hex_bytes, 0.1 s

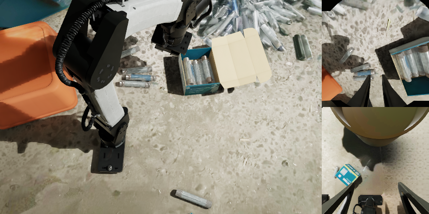R 124 442 -277, 44 90 -1, -2 0 -100, 94. L 21 644 488, -11 96 24, 94 18 -29, 25. Camera 750, 0 91 42, 100 0 0

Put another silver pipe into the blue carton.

8008008008008008000008037A28267BC8268A7BD0
